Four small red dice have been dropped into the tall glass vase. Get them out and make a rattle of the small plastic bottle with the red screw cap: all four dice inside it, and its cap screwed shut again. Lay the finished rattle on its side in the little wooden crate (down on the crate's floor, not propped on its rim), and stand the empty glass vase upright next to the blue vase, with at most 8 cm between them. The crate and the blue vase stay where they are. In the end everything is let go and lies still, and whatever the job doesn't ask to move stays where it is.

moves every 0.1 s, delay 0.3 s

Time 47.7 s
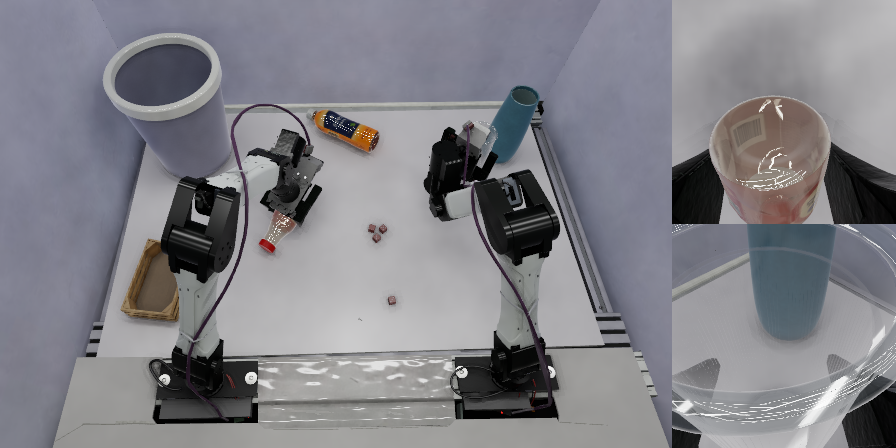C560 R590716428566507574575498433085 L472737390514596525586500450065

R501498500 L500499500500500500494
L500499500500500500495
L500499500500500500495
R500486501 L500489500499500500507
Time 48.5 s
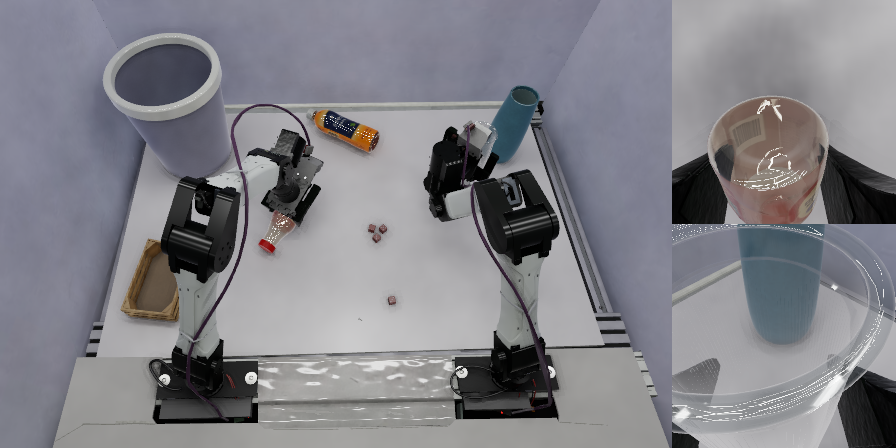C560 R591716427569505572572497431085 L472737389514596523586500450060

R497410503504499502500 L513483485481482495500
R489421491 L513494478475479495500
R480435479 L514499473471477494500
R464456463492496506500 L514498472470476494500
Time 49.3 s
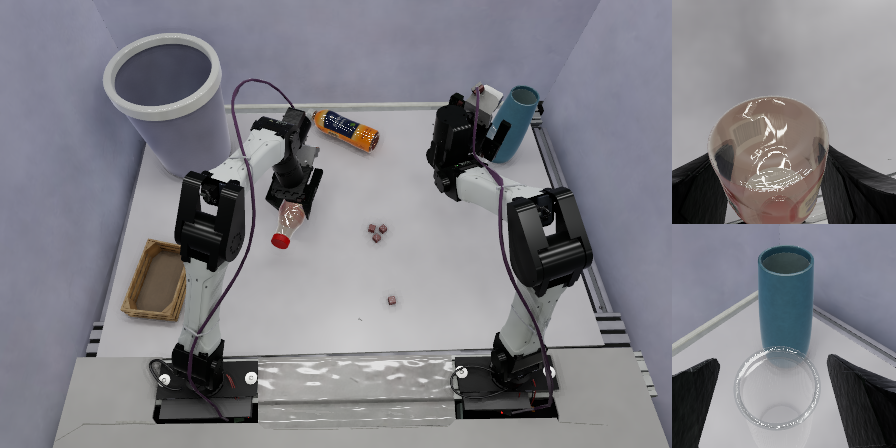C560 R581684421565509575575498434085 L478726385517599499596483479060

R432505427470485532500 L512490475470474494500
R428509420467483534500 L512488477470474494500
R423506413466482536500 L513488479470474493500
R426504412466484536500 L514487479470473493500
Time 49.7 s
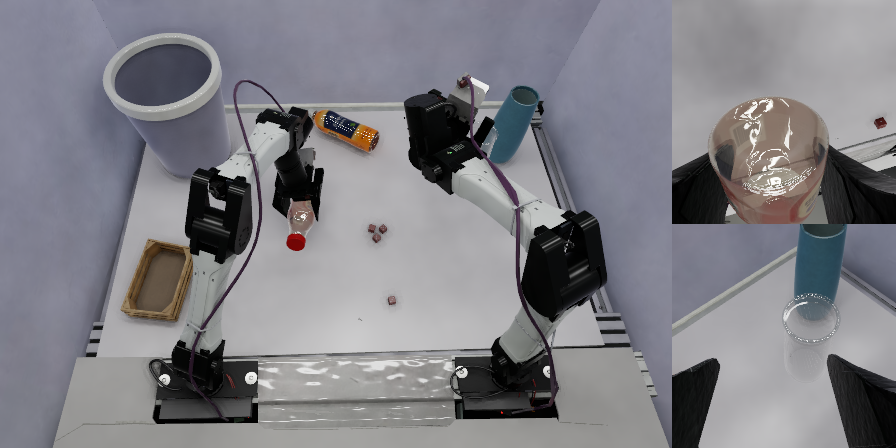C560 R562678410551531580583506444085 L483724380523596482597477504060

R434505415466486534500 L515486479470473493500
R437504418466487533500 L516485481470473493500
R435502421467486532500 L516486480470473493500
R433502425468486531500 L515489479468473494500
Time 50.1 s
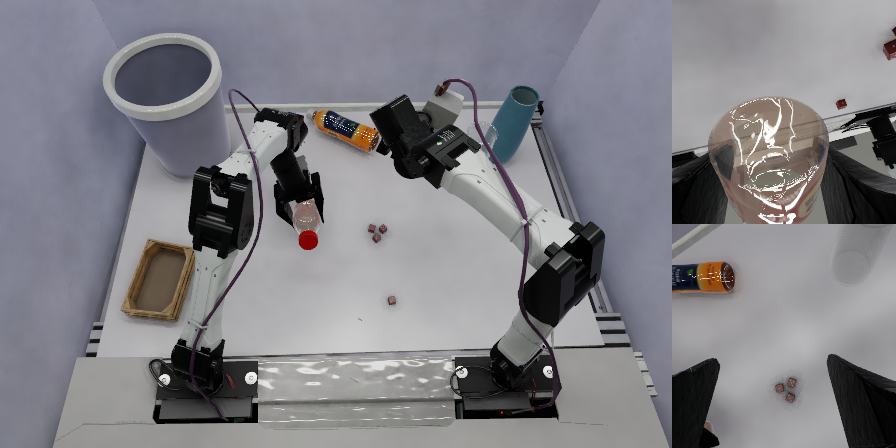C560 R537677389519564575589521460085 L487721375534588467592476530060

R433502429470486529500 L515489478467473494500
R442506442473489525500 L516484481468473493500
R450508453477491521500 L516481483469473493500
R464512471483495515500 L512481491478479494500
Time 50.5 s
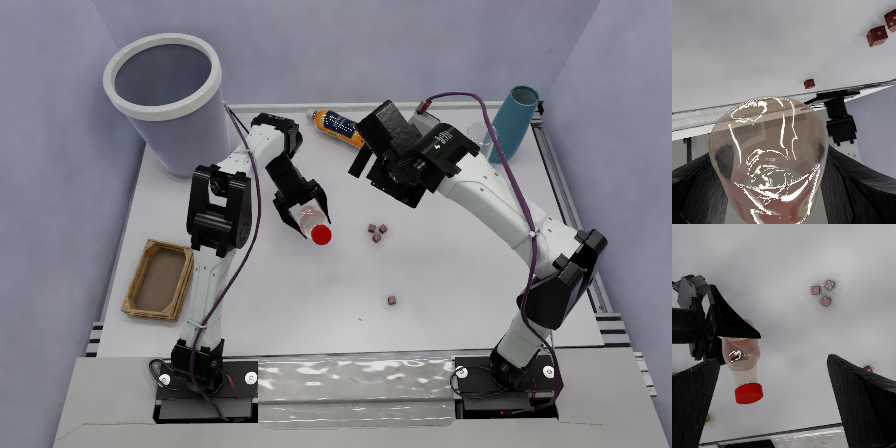C560 R517677370488582556587536466085 L491720369546577456582482554060

R473516485488497511500 L509480499487485495500
R483515492492499507500 L506479505495490495500
R489511494494500505500 L503481505498492495500
R493504495496501504500 L502482504499494496500
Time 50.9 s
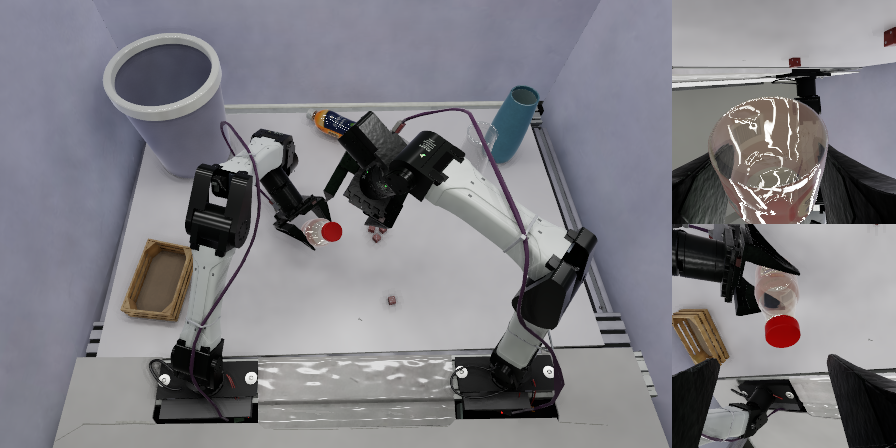C560 R505680360471587541584543467085 L495720364556565448571496570060

R496500494496501503500 L501483504499494496500
R497500494496501502500 L500486503499496497500
R498501493496501502500 L500492501498497498500
R499501494496501502500 L500497499
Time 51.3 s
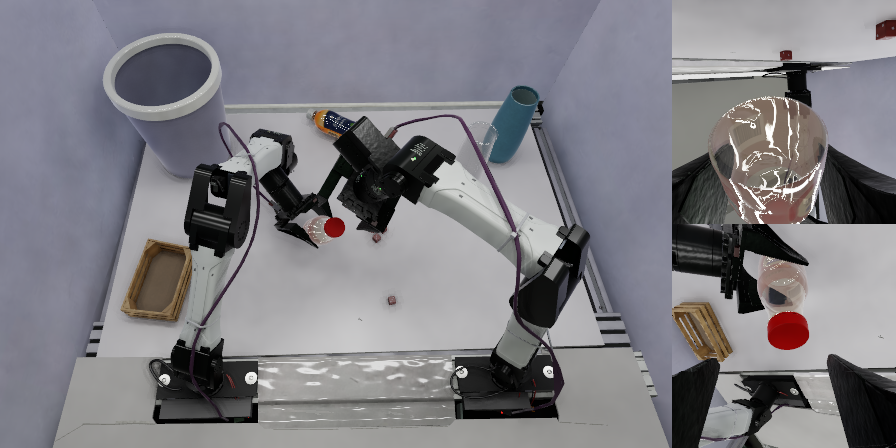C560 R503683361469587539583545467085 L495717365559563450568494573060

R500501495 L500500497
R501501496 L500501497
R502501497 L499501497
R503501498 L499501497
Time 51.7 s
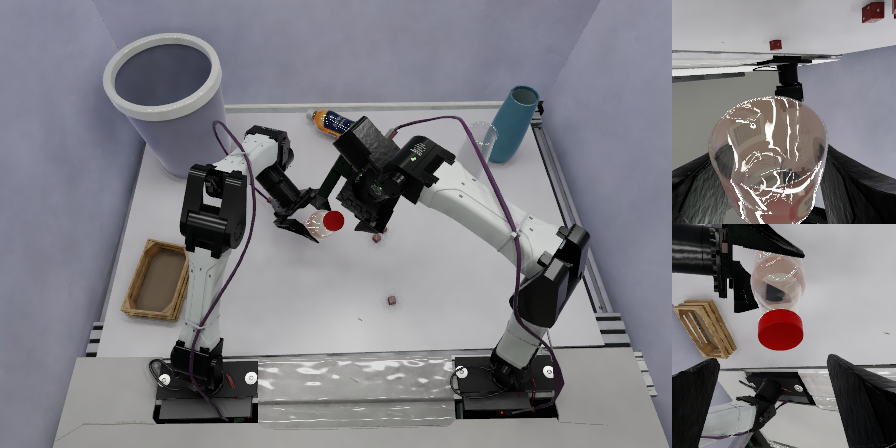C560 R502683360467587537582546465085 L496715366562562452565492575060

R503501498 L499502498
R503500499 L500502499
R502500499 L500502499
R502499499 L500502499
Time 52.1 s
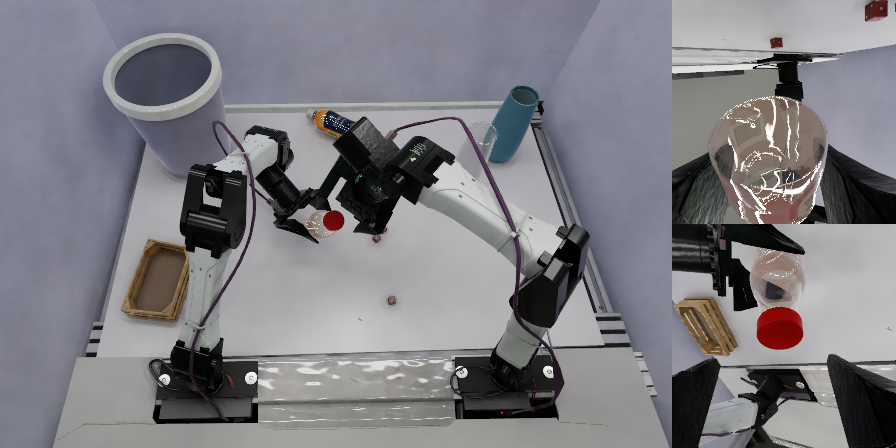C560 R502683359467587536581545464085 L495714366562561451565494576060

R502499499 L500502500
L499502500
hold
R501498500
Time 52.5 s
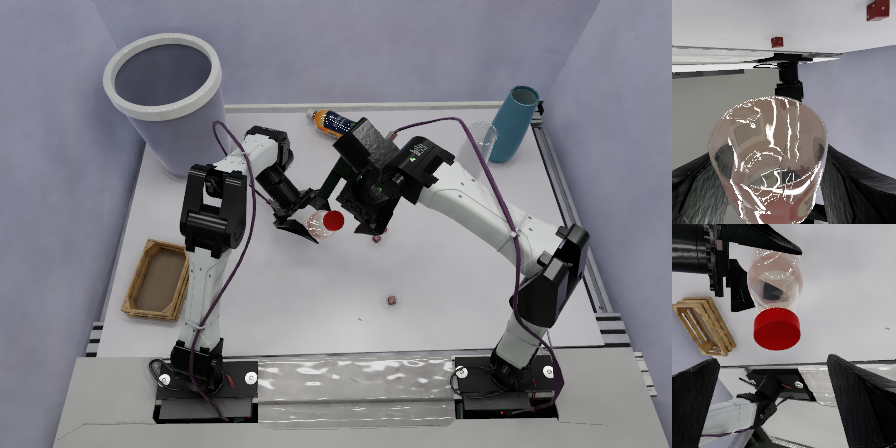C560 R502684359468588536582545464085 L495714366562561451565494576060

R500498500
R500498500
R500498500
R498505502501499500472
R496511504501499500472
R494516506501500500480
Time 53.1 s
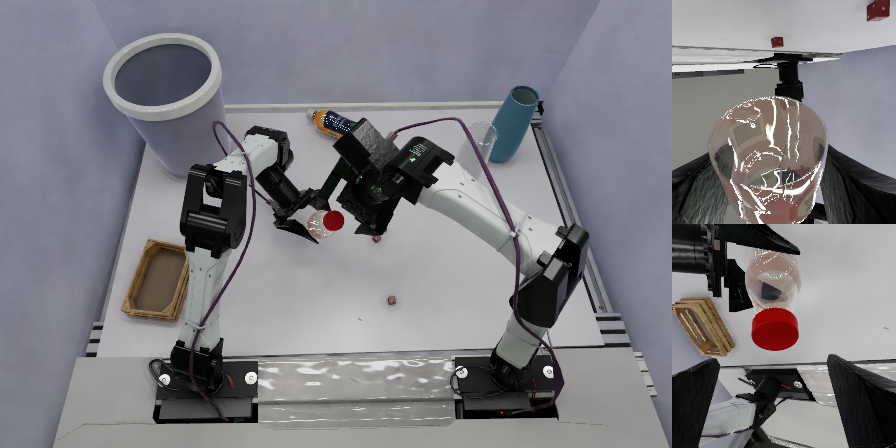C560 R503684359468588535582544464085 L495714366562561451565494576060

R491515509
R489512511503500503500
R488512512503500503500
R489508511503500502500
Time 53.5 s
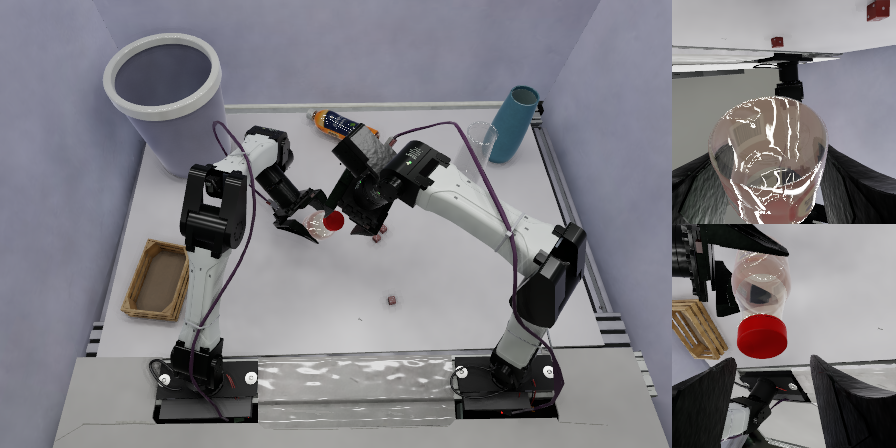C560 R503689358470589534583542463058 L495714366562561451565494576060

R491504510503500502500
R492503509
R493504508
R494504507
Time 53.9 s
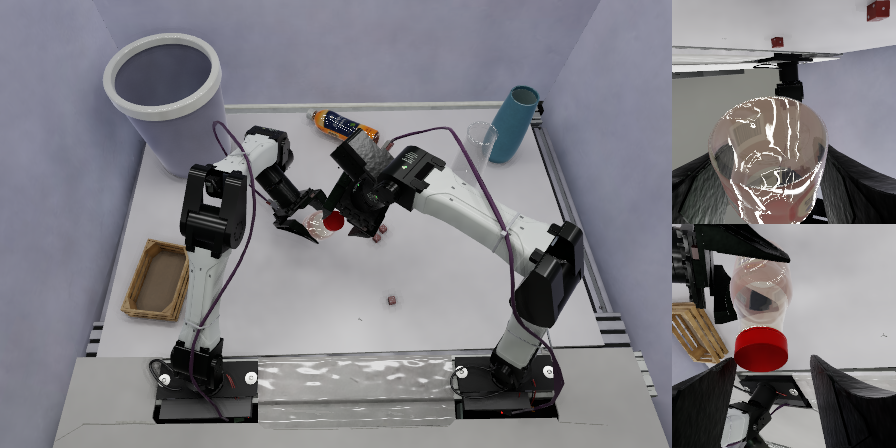C560 R502691359469589535582543463058 L495714366562561451565494576060

R494505507
R495505506
R497506505
R498505503
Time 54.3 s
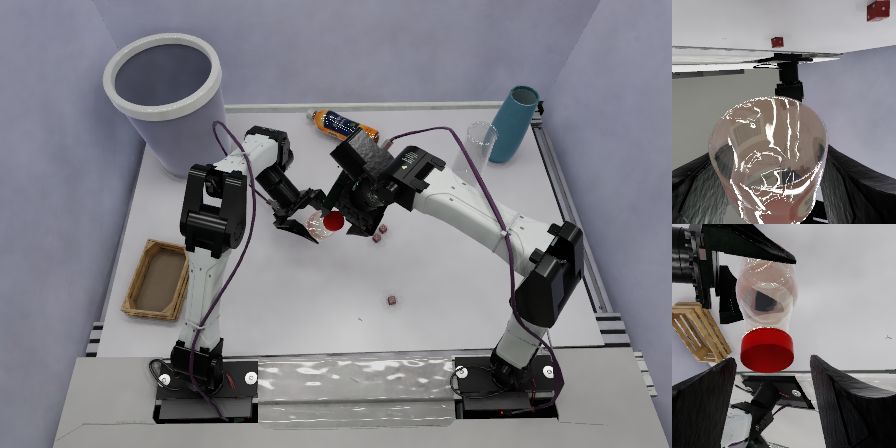C560 R501690360468588536582545464058 L495714366562561451565494576060

R500503502
hold
hold
hold
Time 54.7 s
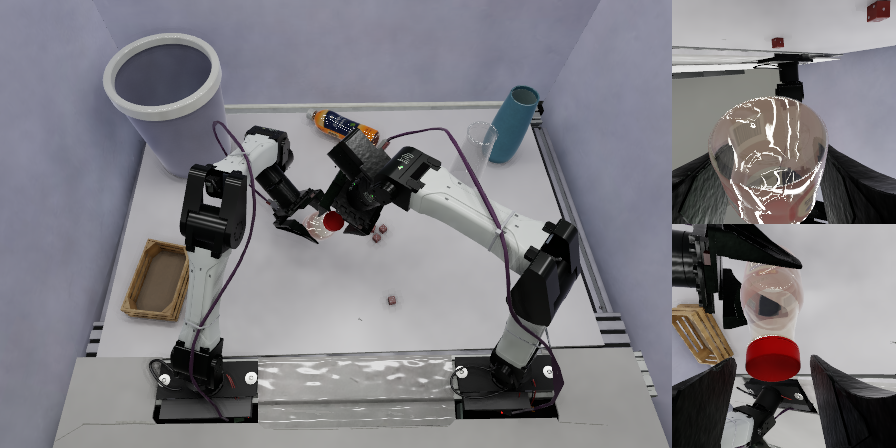C560 R500692361468588536582545464058 L495714366562561451565494575060

hold
R501499500500499500494
R501499499500499500494
R501499499500500500488
R501499499500500500488
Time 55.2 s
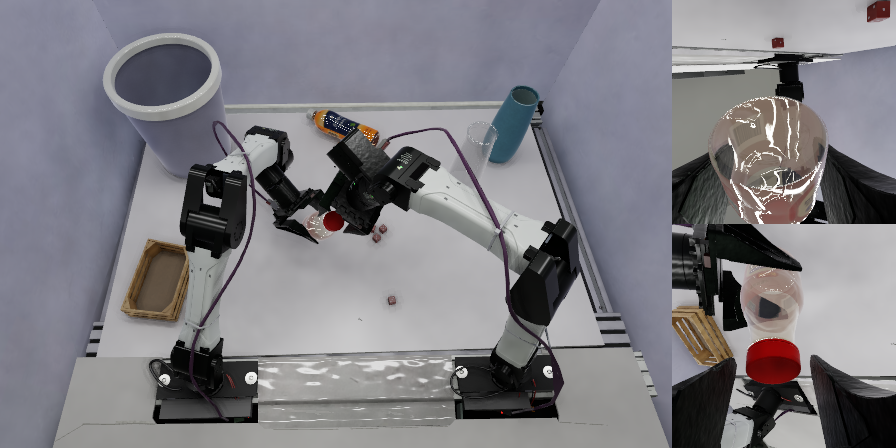C560 R500692361468588536582545464057 L495714366562561451565494575060

R500499499500500500488
R500499499500500500488
R500499500500500500488
R500499500500500500488
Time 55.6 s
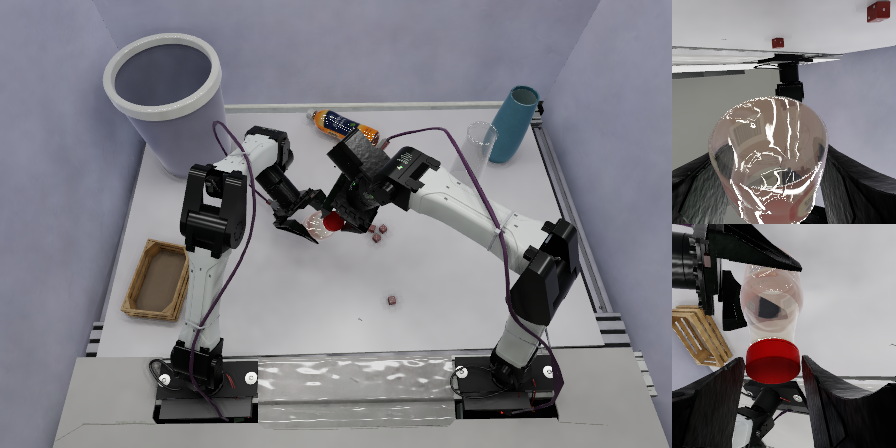C560 R500692361468588536582545464041 L495715366562561451565494575060

R500499500500500500494
R500499500500500500494
R500499500503492497494
R500500499506483493504
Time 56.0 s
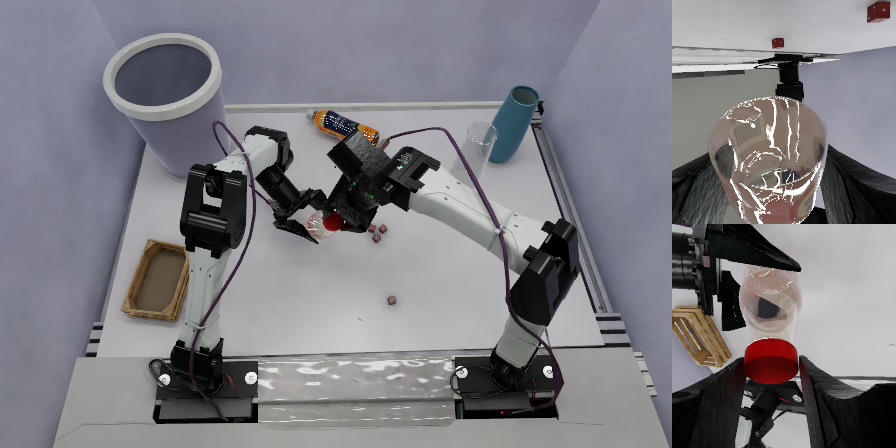C560 R500692361468588536582545464040 L495715366562561451565494575060

R499500499509475489500
R499499500511470487500
R499498499511468486500
R499498499512467485500
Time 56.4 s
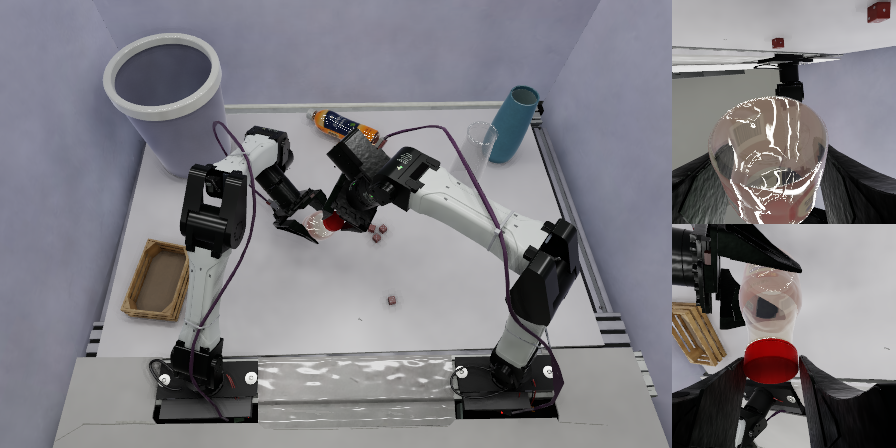C560 R500692361468587537586543474040 L495715366562561451565495575060

R500497499512467485500
R500497499512467485500 L501498500
R501497499512467485500 L501498500
R501497499512467485500 L501498500
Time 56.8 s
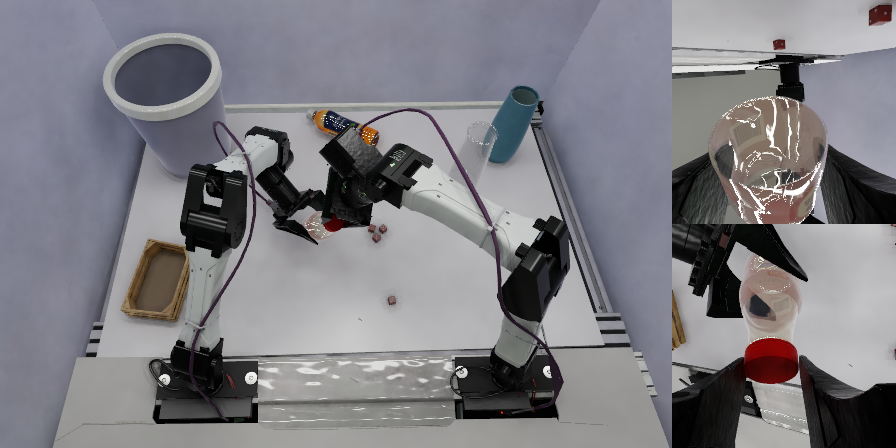C560 R500692361468587536594533505040 L495715365561562451566495575060

R501497498512467485500
R501497498512467485500
R501497498512467485500
R501497498512468485500 L501498501
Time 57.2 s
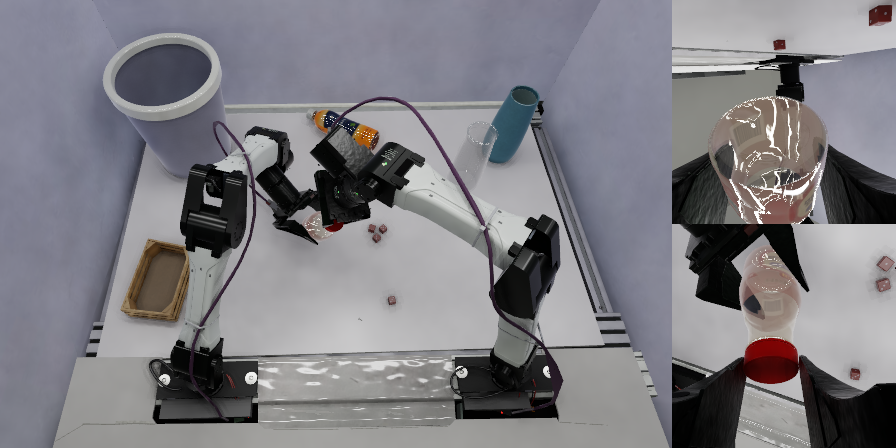C560 R499692361467587536591519537040 L495715365561562451566495575060

R502497499512468485500 L501498501
R502497499512468484500 L501498501
R502495498510471486500 L501498501
R503494498509474487500 L501498501
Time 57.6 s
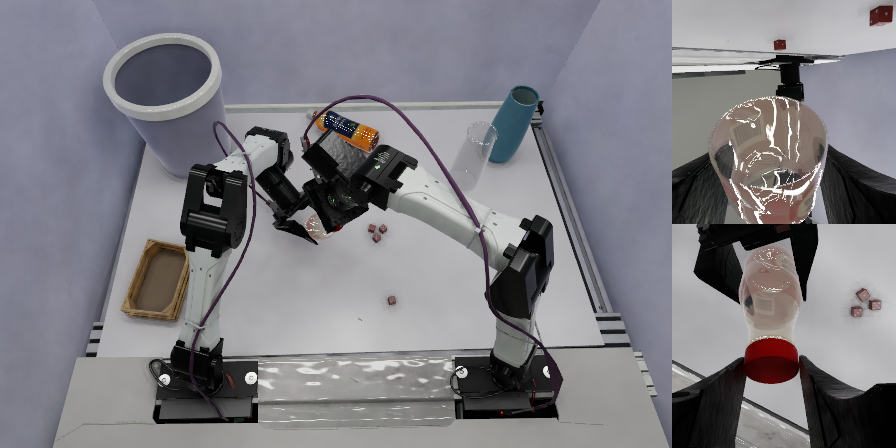C560 R499692361467587537577502564040 L495715365561562450566495575060

R506487495506483491500 L501498501
R508480493504489494500 L501498501
R513477490502495497500
R517476488501497498500
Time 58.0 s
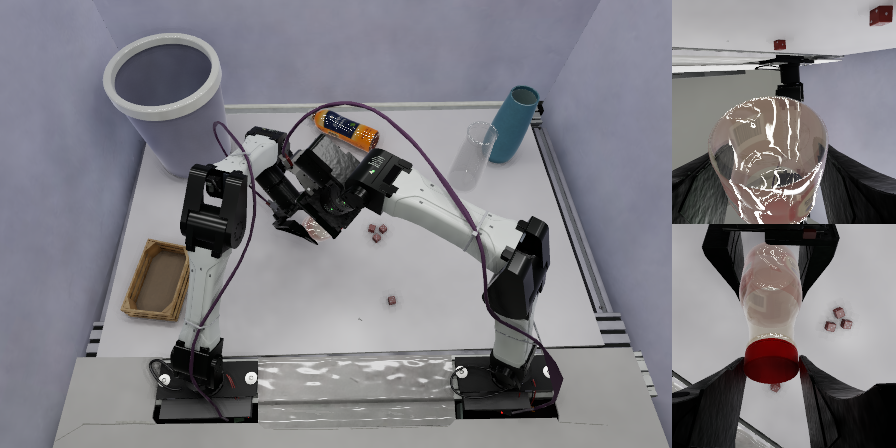C560 R499691360467587536557488581040 L495715365561562450566495575060

R529484488498501498500
R541487487497503498500
R560502492491510496500
R572518498485515494500
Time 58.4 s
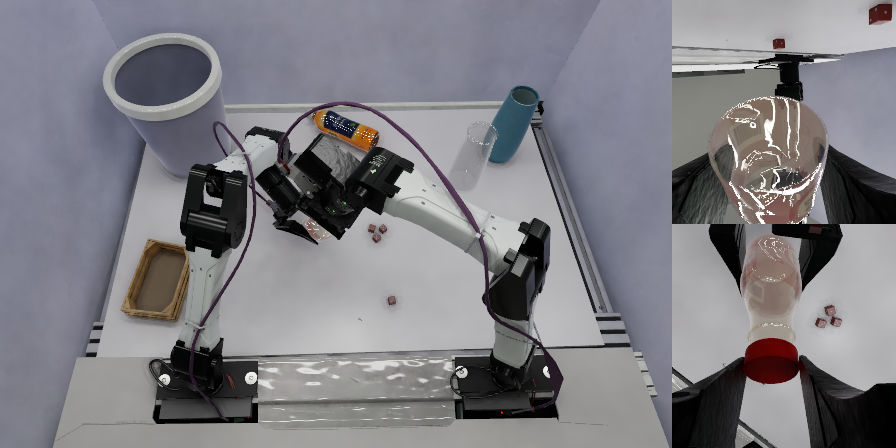C560 R501689359469588535553485583040 L495715365562561451565495575060

R571536504481519492500
R563549502478520492500
R544561495477519493500
R529568492477519494500
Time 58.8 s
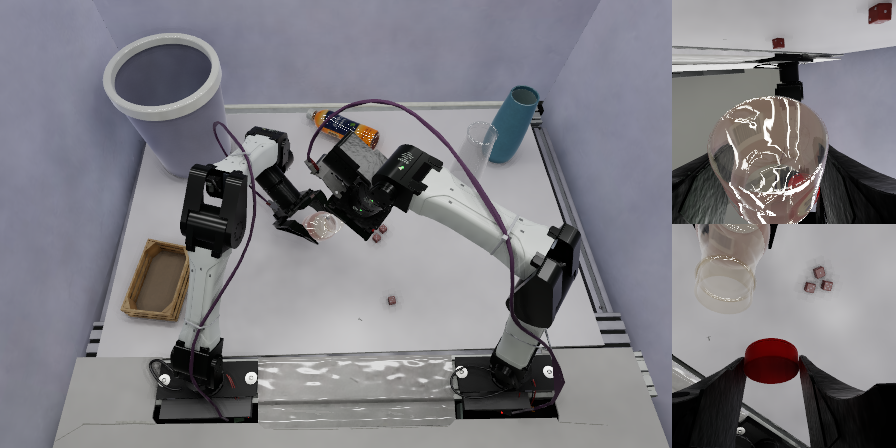C560 R521693360481593531563487577040 L495715365562561451565495576060

R515577494479520495500
R507585496480521495500
R502576498485518498500
R498563499489515500500
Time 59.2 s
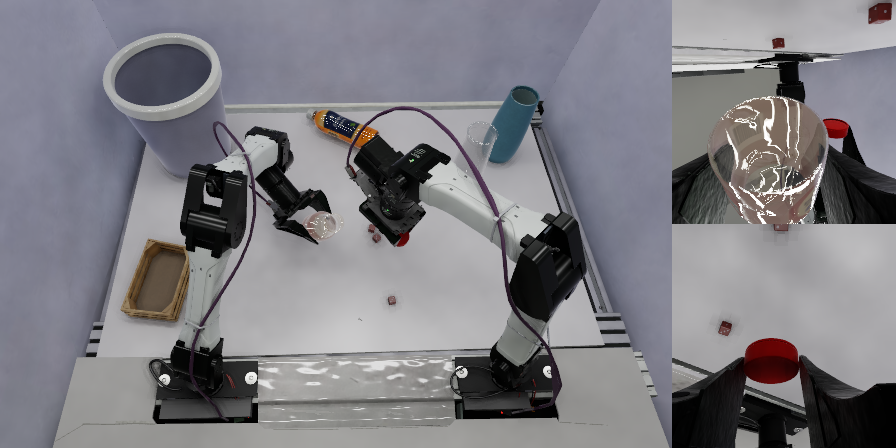C560 R535712360497599514574493566040 L495715365562561451565495576060

R494541501495510503500
R493527501498507504500
R494518499499505504500
R496513497498505503500
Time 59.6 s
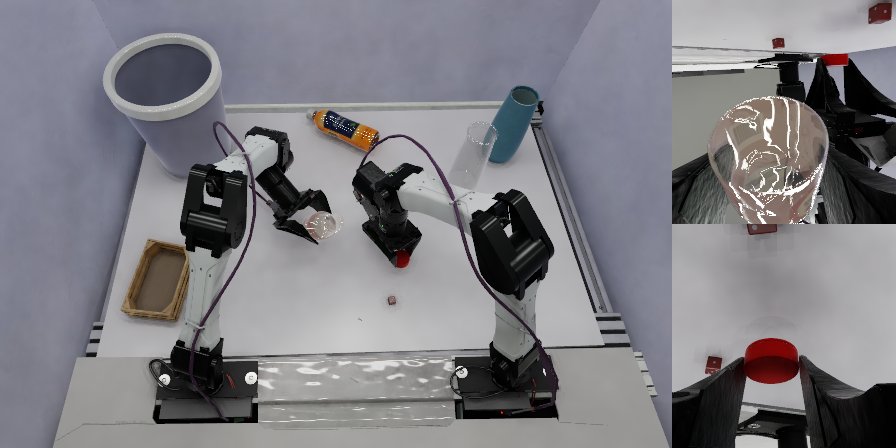C560 R538734359505600501582496557040 L495715365562561451565495576060

R497512496497504503500
R498511495496504502500
R499509494496504502500
R500507493495504501500
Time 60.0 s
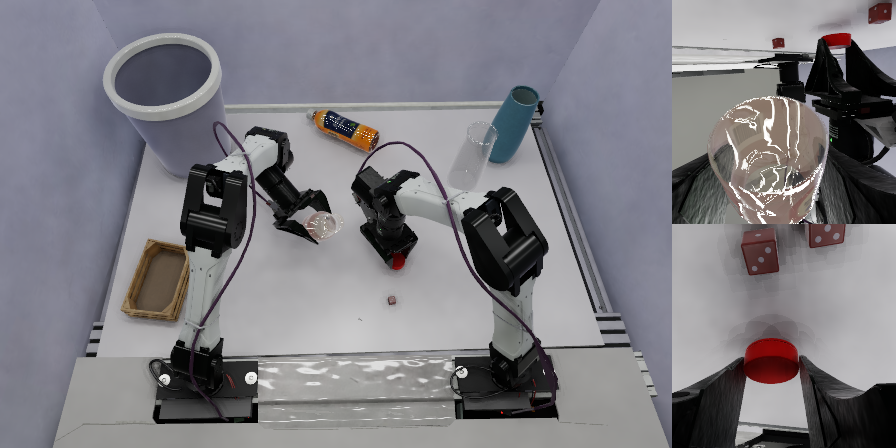C560 R536738360502600503583496556040 L495715365562561451565495576060

R500505493495504501500
R500505493495504501500
R500504493495504501500
R500503495496503501500
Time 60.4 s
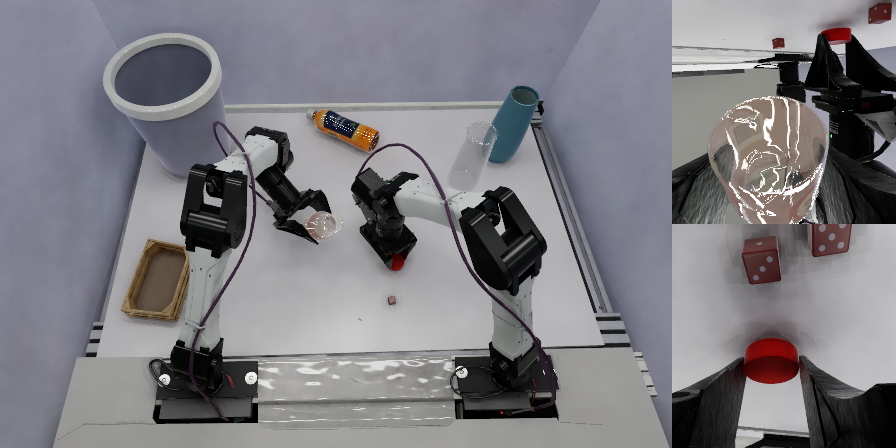C560 R536739360502600503583496556040 L495715365562561451565495576060

R501502496498502501500
R501501497
R501500498
hold
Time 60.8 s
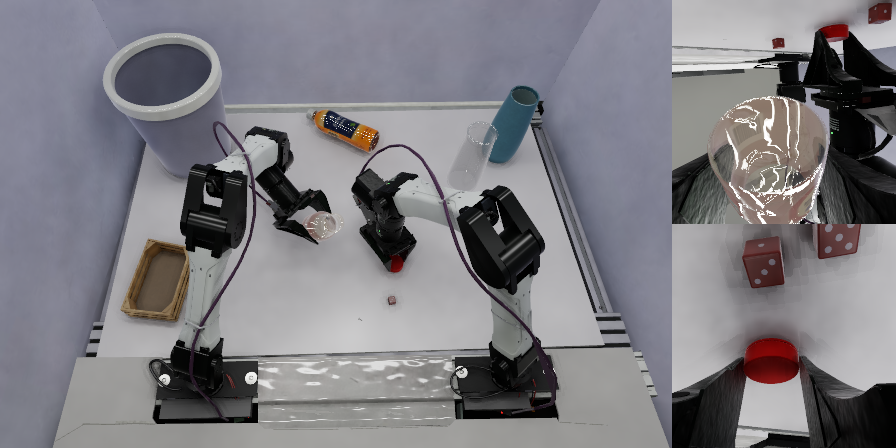C560 R536740360501600500584499554040 L495715365562561451565495576060

hold
R500499500500500500514
R500499499500500500512
R500499500500500500510
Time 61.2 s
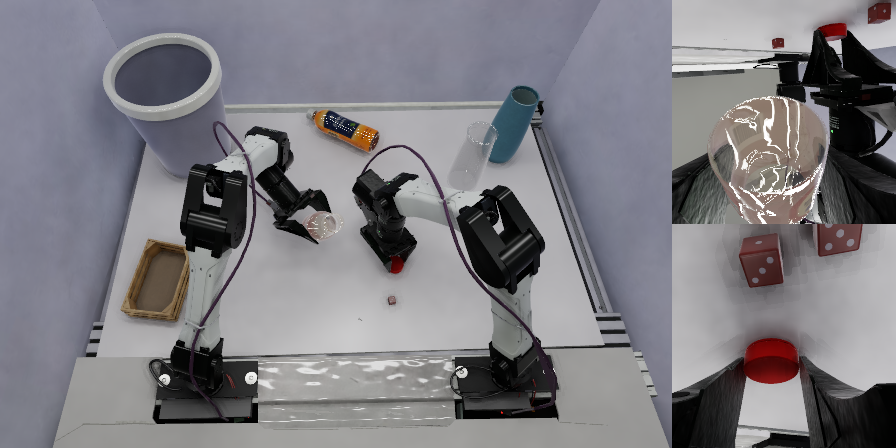C560 R536741359501600500585499553040 L495715366562561451565495576060

hold
hold
hold
R500490501
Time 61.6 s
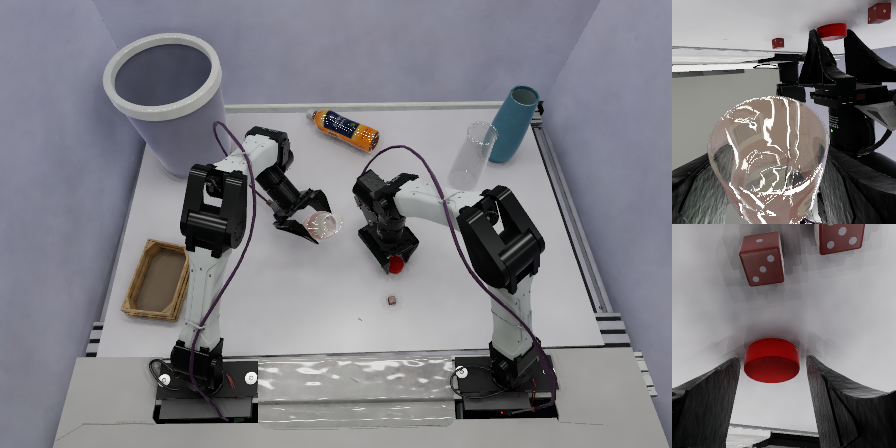C560 R536741359501600499585500553052 L495715366562561451565495576060

R500481501
R500474497
R498468494
R494466489503501502500
R492466483505502503500
R492472480507505503500
R494481476507507503500
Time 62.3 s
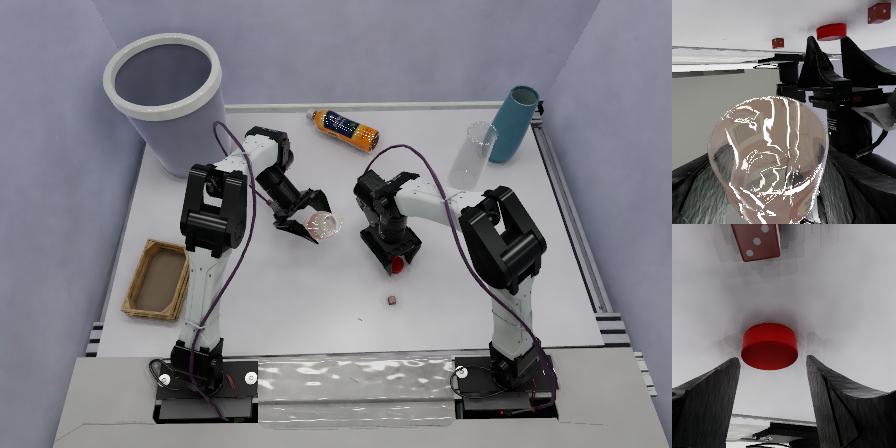C560 R538737357503600497585499552052 L495715366562561451565495576060

R498490476507509502500
R497493481509511502500
R495494485511512503500
R493493487513513504500
